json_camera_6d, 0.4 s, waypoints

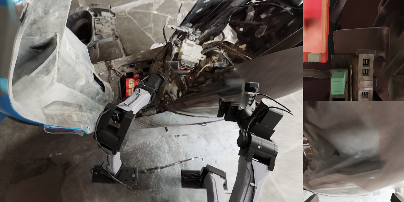R 310 0 677, 5 -53 85, 100 8 -1, 92. L -30 2 981, -6 13 99, 99 -9 7, 43. Camera 930, 1 -40 -92
{"right": {"position": [0.310, 0.000, 0.677], "rotation": [0.060, -0.846, -0.530, 0.997, 0.079, -0.014], "gripper": 0.092}, "left": {"position": [-0.030, 0.002, 0.981], "rotation": [-0.095, -0.988, 0.120, 0.994, -0.087, 0.067], "gripper": 0.043}}

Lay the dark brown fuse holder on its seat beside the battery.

{"right": {"position": [0.310, 0.000, 0.676], "rotation": [0.060, -0.846, -0.530, 0.997, 0.079, -0.013], "gripper": 0.092}, "left": {"position": [-0.022, -0.016, 0.976], "rotation": [-0.092, -0.993, 0.073, 0.996, -0.091, 0.017], "gripper": 0.000}}
